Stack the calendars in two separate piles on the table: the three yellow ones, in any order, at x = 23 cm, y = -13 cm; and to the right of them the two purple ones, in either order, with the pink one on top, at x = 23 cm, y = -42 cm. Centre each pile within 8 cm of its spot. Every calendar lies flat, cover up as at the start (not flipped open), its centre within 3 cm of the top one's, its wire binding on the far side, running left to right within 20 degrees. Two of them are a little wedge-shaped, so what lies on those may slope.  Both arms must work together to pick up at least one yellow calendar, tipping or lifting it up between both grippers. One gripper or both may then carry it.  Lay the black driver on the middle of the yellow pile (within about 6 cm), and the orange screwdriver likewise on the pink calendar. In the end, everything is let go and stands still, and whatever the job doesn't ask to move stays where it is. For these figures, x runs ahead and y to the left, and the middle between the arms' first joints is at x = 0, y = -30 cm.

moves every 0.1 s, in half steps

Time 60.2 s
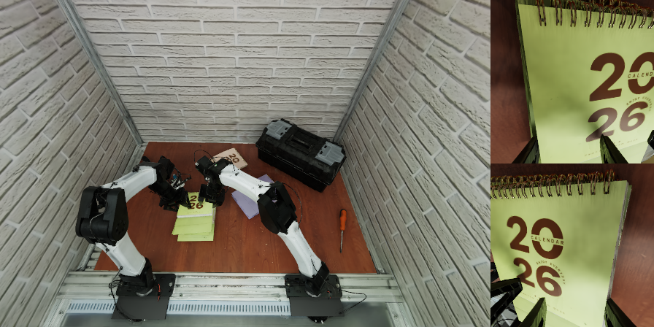C551 R463702354464592487593536497053 L438704352536592487593465512054

R486522493494498508500 L508500503501504489500
R489520494494500508500 L504500502499504490500
R492510497497500508500 L503500500499506490500
R495506497497502508500 L499498498501506492500
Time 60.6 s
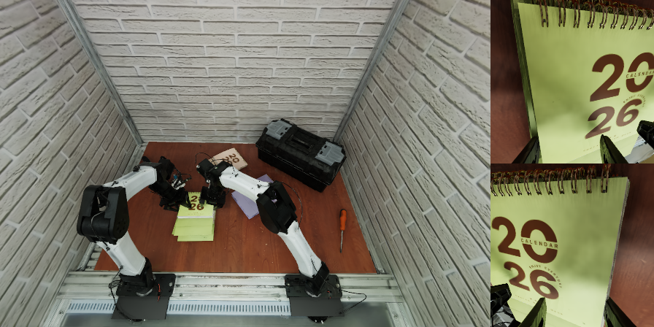C551 R463705354464592485593536497053 L438705352537592487593464511054

R499498498497502508500 L492496499501506492500
R506492498497502508500 L486496499500506494500
R513486497498502507500 L479494497499504496500
R520482496497502505500 L475490496
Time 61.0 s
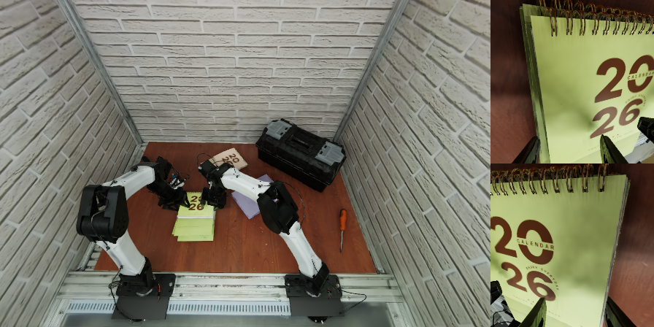C551 R464707353462591485593537496053 L436705353539591488592462509054

R517484495 L480488496
R510480499 L489488494
R504480499 L495488494497504497500
R503482497 L496488495
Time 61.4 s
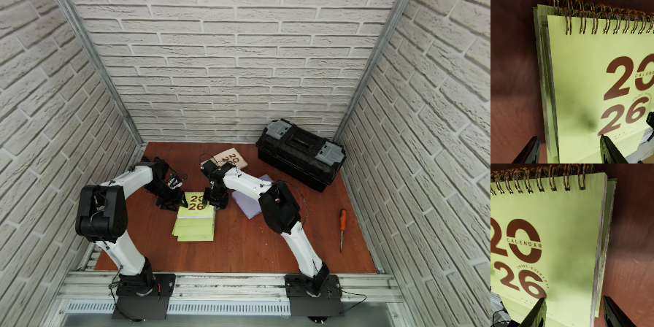C551 R466707353462591485593537495053 L435705353539591488592461509054

R503482497 L497488497
R502482499 L497488497
R502484499 L499490498
R502490499 L500492500
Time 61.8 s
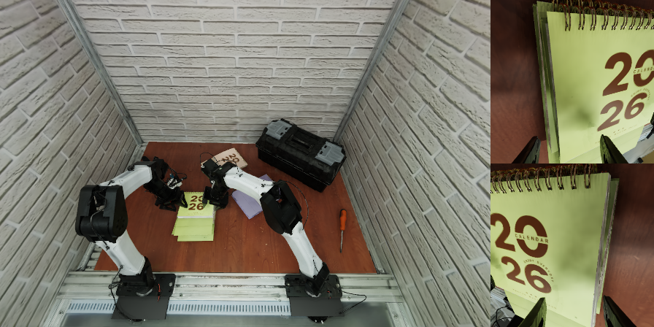C551 R466705353460591485592539495053 L434704352540591487592461508054

R503496497 L500496500
R503502497
R503502497
R503504497
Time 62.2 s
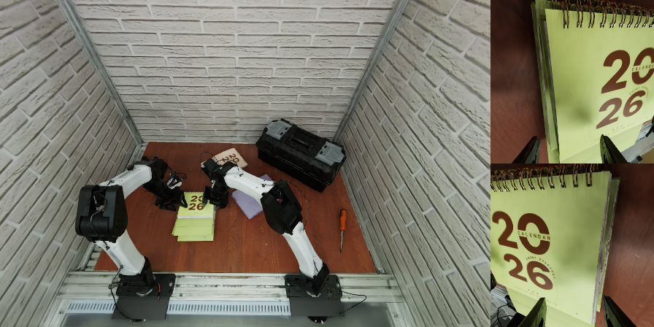C551 R466704353460590485592540495053 L434704352540590486591460508054

hold
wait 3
R504488499 L496486501
R507474499 L493470501501502502500
R528458505506498489500 L502454533505496496500
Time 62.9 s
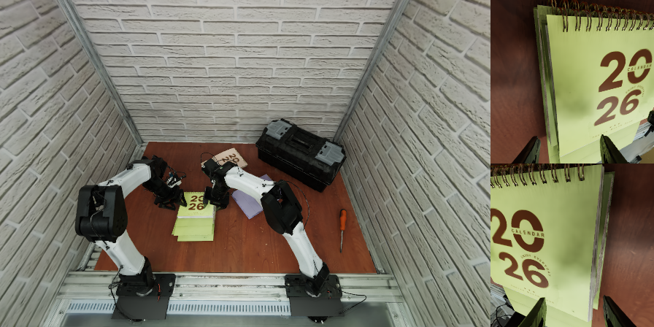C551 R467704352462591483592538495053 L434702353540591487591460508054

R545444511514494480500 L512444559508490491500
R567456521530484458500 L540464603515474481494
R586478528541474440500 L561490630517462471494
R601500531545466424491 L577510648519452467490
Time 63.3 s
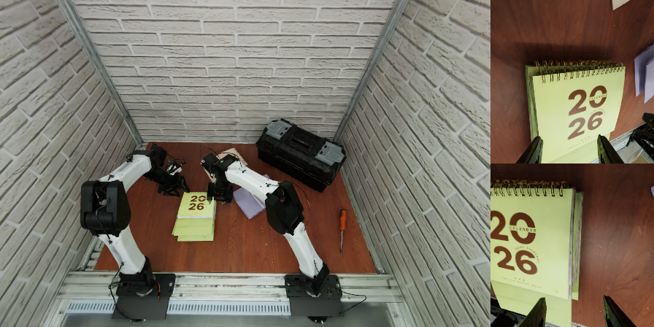C551 R475697356478597493597523505051 L438697368548587499587452515047

R611512530545462412491 L585510670524448463494
R610514531546456407491 L590500684532446461491
R611518536545456402495 L589492696537444460494
R609514540543454401493 L588488700538442459491
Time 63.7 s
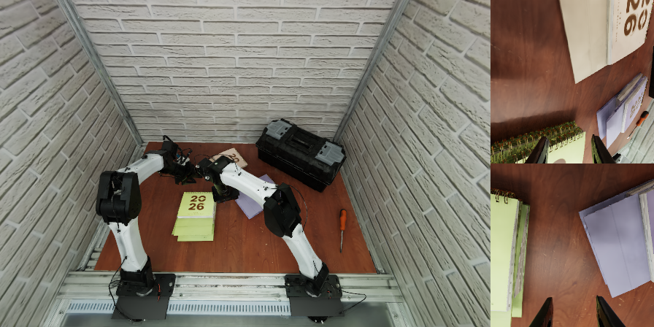C551 R488696359514598515595483525039 L450702392559578520573438530037

R607506547543454401495 L587486703540442457494
R603496548542454399493 L579496675536452466495
R599488549544452398500 L568506645532462472500
R583500552535460416500 L547506602525474483500
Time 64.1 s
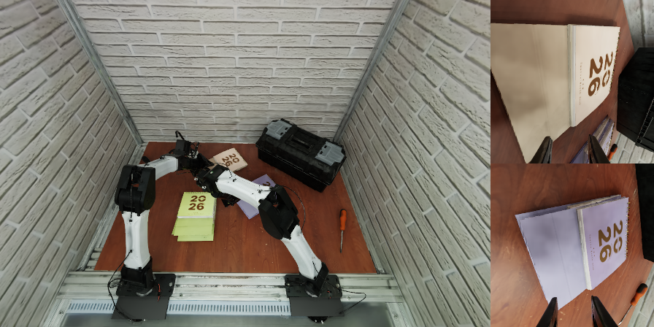C551 R501695363544583535576445535032 L461706412563567539557426536031

R570516553530468434500 L529502573520482490500
R542516551524478460500 L514488549517488495500
R524514546520486477500 L509478537516490497500
R509500537518492490500 L508478530514492498500
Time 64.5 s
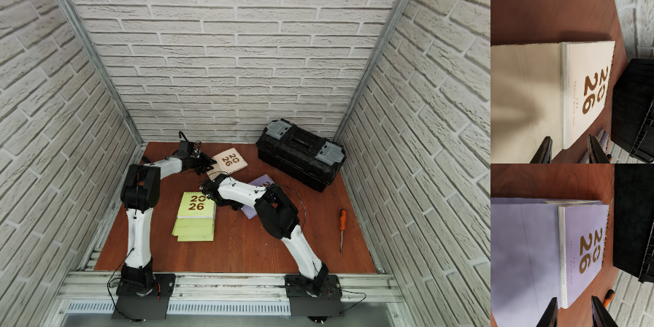C551 R510700368557567547554426540032 L464709418563563544552423537031

R502494527515496492500 L507482526513494499500
R502492517512496492500 L507484523511496501500
R501492513509496492500 L507484520511496501500
R502492511509498492500 L507488517511496501500
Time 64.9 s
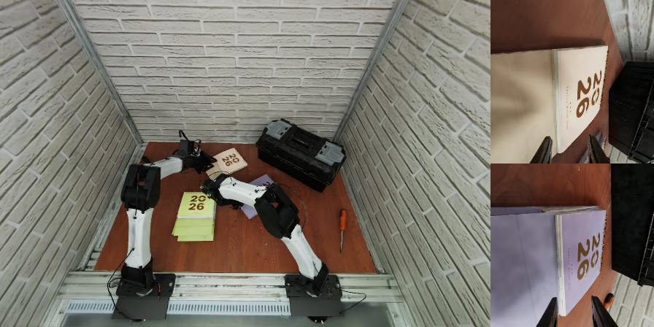C551 R510700369557566549553425539032 L464707420563562547551422535031

R504492510509498492500 L504494510506498500500
R502494509508498493500 L501500504
R501498504505500496500 L497504500
L497504500
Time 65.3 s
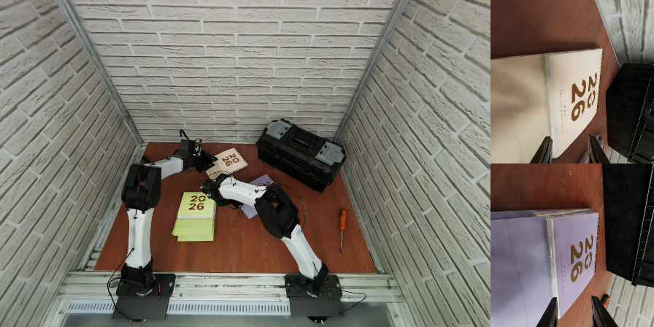C551 R510699371558563552551422537032 L465706421562561549551421533031

hold
R500504500
R500504500
R500506500
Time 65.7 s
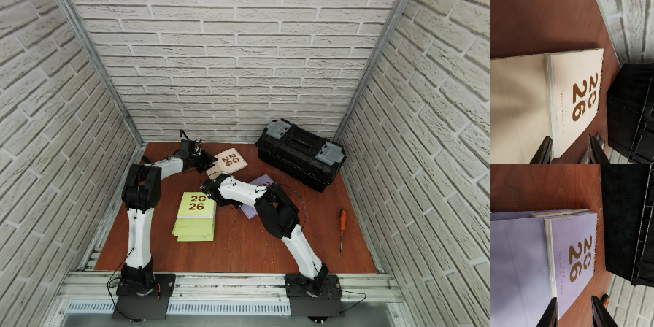C551 R510699371558562552551422536032 L465707421562561549551421534031

R499504498
R499504498
R499504498
R500504500
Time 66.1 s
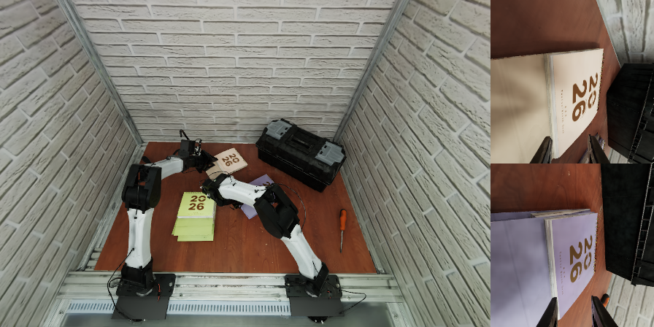C551 R510699371558562552551422536032 L465707421562561549551421534031

hold
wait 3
R502516499 L502514499
R504532502 L506526500
R508552503 L510548502502500499500
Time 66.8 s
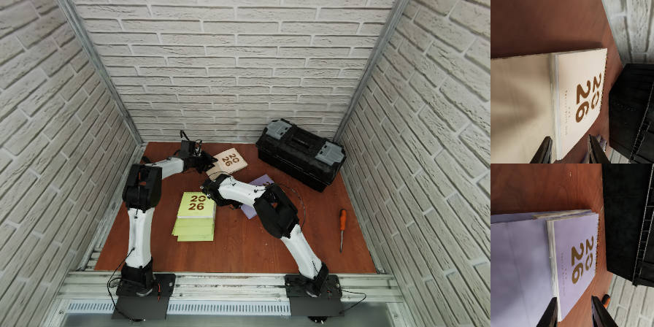C551 R510699371558562552551422536032 L465708421562562548551421534031

R514568507 L512558508
R516562510 L516550510
R518550514 L521540508
R511528512 L517524504
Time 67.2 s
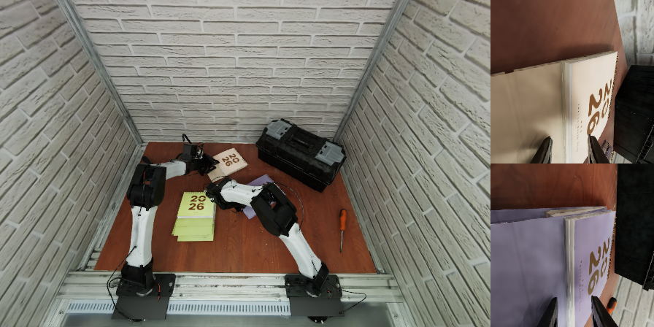C551 R512708372559562551551422536032 L466714423563560549551420532031

R505516509 L513524499
R504510507 L509524495
R504510505 L506522495
R509510508 L506522495
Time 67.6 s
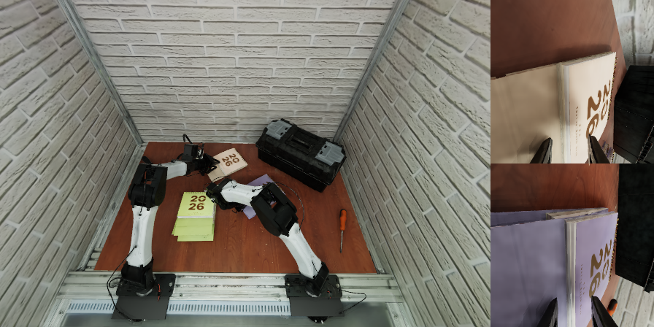C551 R512709372559562551551422537032 L467715424563559550550420532031

R515510511 L505520493
R520506514 L510520496
R526504517 L514520498
R531502520 L520518501
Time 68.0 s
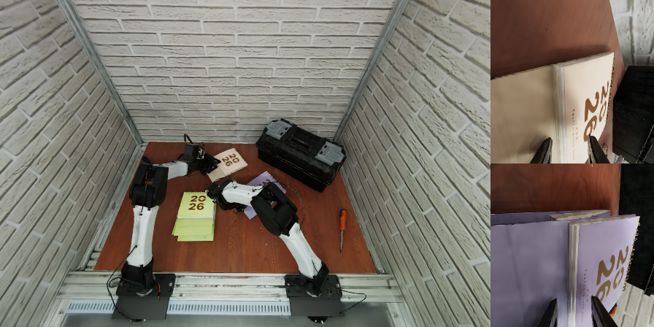C551 R513710373558562552550422537032 L468715425563558551550419531031

R535500522 L521518503494498502500
R535496522 L523520501494498502500
R533492519 L520522501491498502500
R527484513 L518518500491500502500
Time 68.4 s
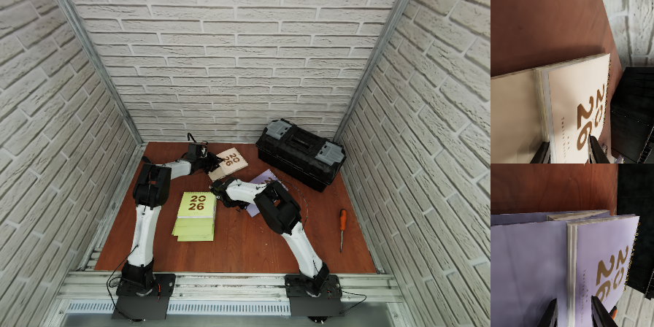C551 R516710375558562552551422537032 L471714427563558552550419530031

R525478510 L517514498491500502500
R522468507 L512504495491500502500
R521460506 L509494492491500502500
R522452504 L506482492491500502500
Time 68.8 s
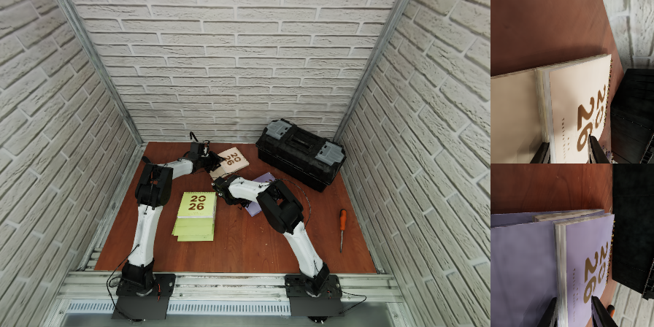C551 R519708377559563551551422537032 L473714428562559551550420532031

R520444504 L508470493493500501500
R526430512501498502492 L512458495
R533420516503498503492 L516446500
R534420521504498505472 L527426506500502497492
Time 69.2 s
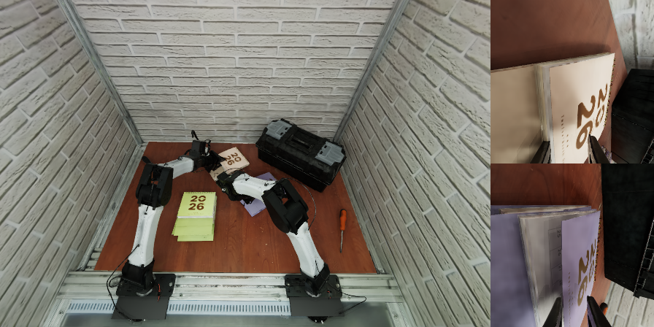C551 R523703379560563550551422537016 L474713427561563549552422536030

R534428518503498503476 L536408514503502497492
R522446510501496502492 L537404518507502496472
R504474499497496505500 L529416517505500496476
R494480490495496504500 L509448508499498498491
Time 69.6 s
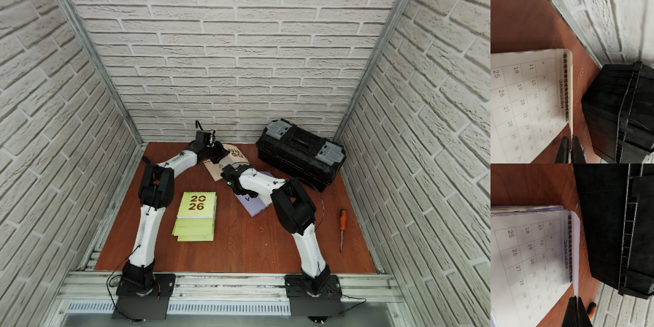C551 R527695382561560552549420534002 L482699431564557551549418530002

R490472485497494505500 L489492491490498506500
R489452472498490504499 L479494492493492504500
R488432460500486500499 L476484494494484502500
R492426430500468500499 L472480495496466501499
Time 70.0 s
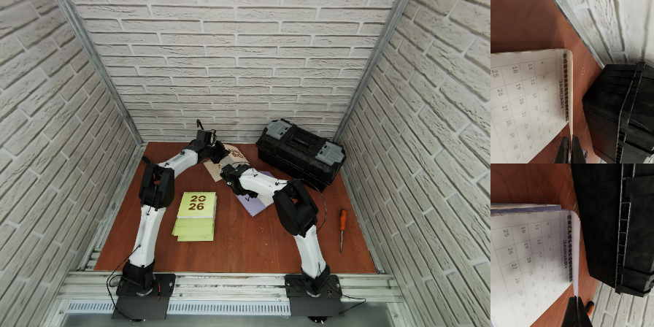C551 R526692379559560554549420536002 L483699431563559551549419532002

R497428409500452500499 L466474495496446501499
R505450397500440500499 L462472499496424501499
R502466405501434502499 L453472507494406500499
R496494413503432503499 L444476515496396498499
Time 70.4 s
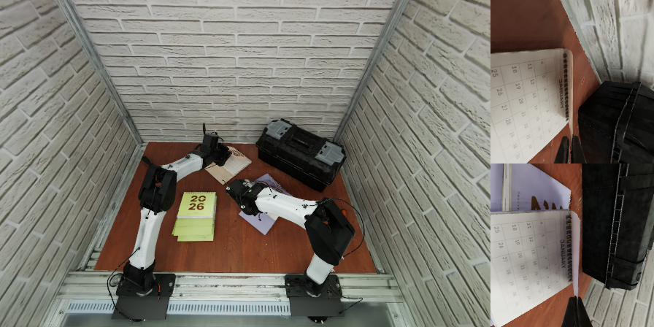C551 R530686361543561567536420549002 L485699429547560565540420545002

R490510419503430503499 L434480518496390498499
R482520422504432505499 L428488515497400500499
R479526425502434506499 L423494515497408500499
R477530435504440507499 L428500512497434500499
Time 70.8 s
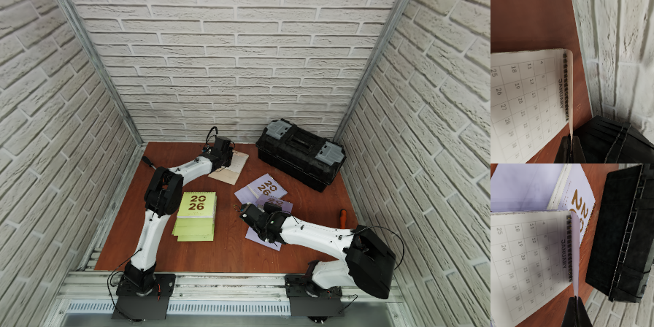C551 R532691348524561576520421558002 L483698430521561577521421557002

R477534440504446507499 L443506510500454500499
R478538448500460506499 L456504504498472501499
R479540452495472504499 L462504502498480501499
R481538463493482504499 L467504502497486503499
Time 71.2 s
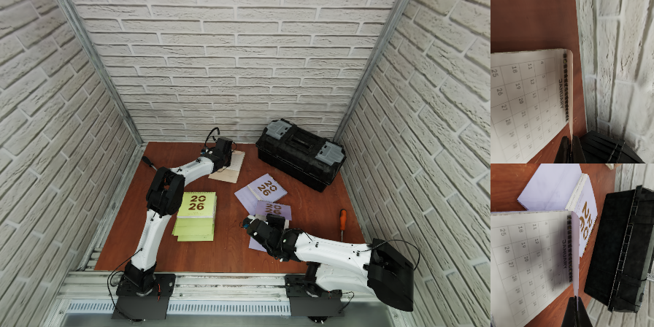C551 R532694340509556583510417555002 L480699432510560580512420559002

R482536468490486504499 L469504501497488503499
R485534473488488505499 L472502501497490503499
R486532475486488505499 L472502501497490503499
R486530478486488505499 L473502500497492503499
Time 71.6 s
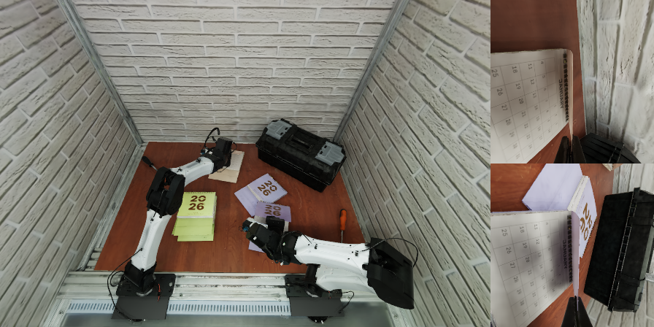C551 R532695339509554584510416553002 L479699432508560580510420559002

R487530479484488503499 L476502500497494503499
R487530479484488503499 L479502500497496503499
R487530479484488503499 L483502499
R487528479484488503499 L485502498
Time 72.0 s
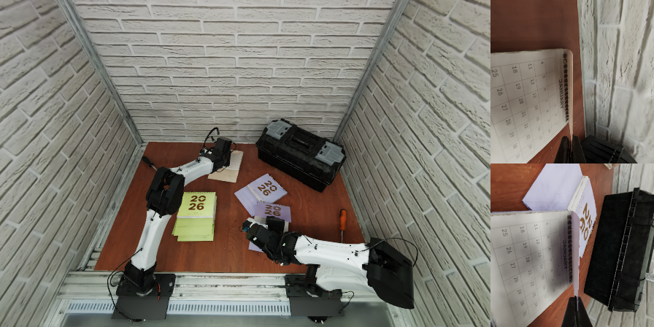C551 R532695339509554584510416553002 L478699432507560580510420559002

R487526479484488503499 L487502498
R489526481484488503499 L489502496
R487526482483490502499 L492502497
R487524485483490502499 L493502495
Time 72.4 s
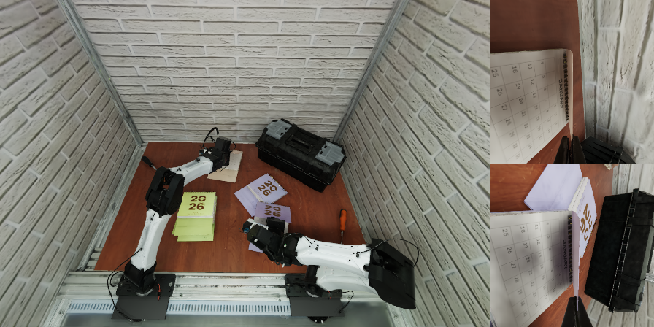C551 R532695339508553584510416553002 L477699432506560580509420559002

R487522485484490503499 L493502495
R485522486484490503499 L496500495
R485522486484492503499 L496502495
R485522486484492503499 L499502496
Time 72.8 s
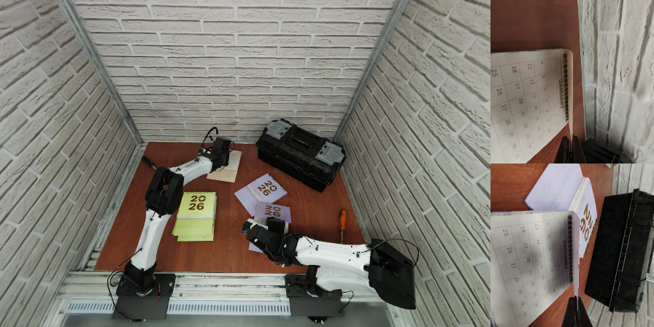C551 R532695338508554584510416553002 L476699432505560580509420560002

R485522486484492503499 L502502496
R487520488486492505499 L505502496
R487518488486492505499 L506502498
R487518488486492505499 L506502498
R487520488484492503499 L506502498
R487520488484492503499 L506502498
R487520488484492503499 L506502498
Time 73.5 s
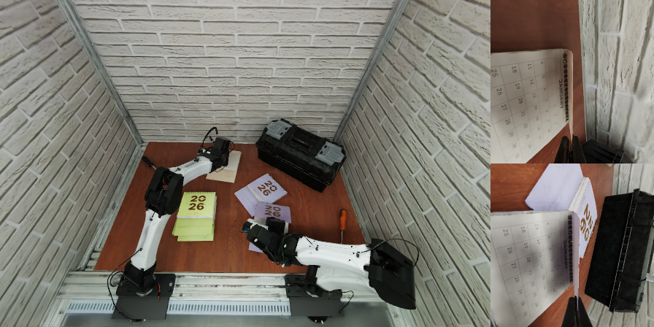C551 R532695338508554584510416553002 L476699432505560580509420560002

R488514486484494503499 L506502498500502500514
R490506485484496503499 L506502498500502500507
R500490484484506503499 L506500500502502499517
R512474484487516503499 L516476515510502494510
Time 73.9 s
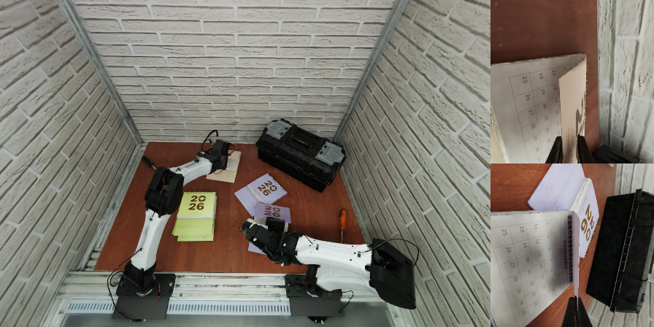C551 R531695338507556583511417555002 L474704429502566575512425565012

R541486483490544504499 L517480507513502491518
R569498485496570501499 L513496494513502491510
R579496502513576497499 L507510465513502491506
R589504507518566490499 L506506447518502490500
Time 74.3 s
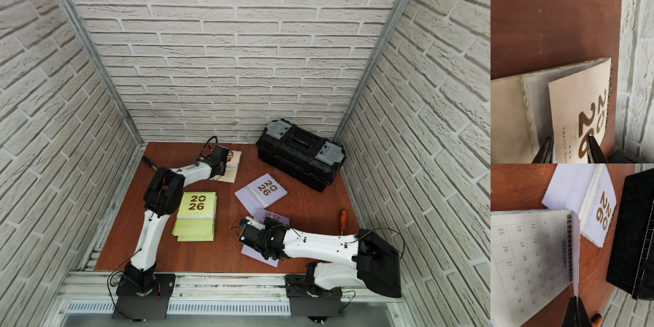C551 R530696334517566573528426561002 L470713423500569572514428568029

R593512503517550483499 L516448446523506490500
R588512500512538484499 L534398451526510490500
R578510498508528482499 L550400466525536510500
R571508499504524483499 L561410484525560526500
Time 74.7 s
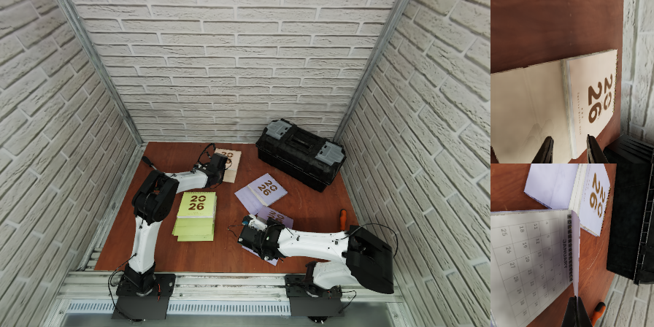C551 R533697335524563574534423554002 L471710412502568574518427566029

R568506499504522483499 L563438493523580544500
R565506499503520482499 L566462490516592552500
R565506499503520482499 L569470485518598556500
R565506499503520482499 L574464481519602555500
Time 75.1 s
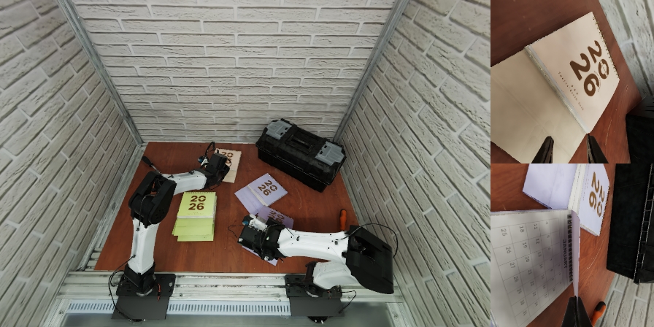C551 R533697335525563574535423554002 L476707409514568572562438547029

R565506499503520482499 L575460477526604554500
R565506499503520482499 L577458472533606553500
R565506499503520482499 L579458468538606549500
R565506499503520482499 L580456470541608547500
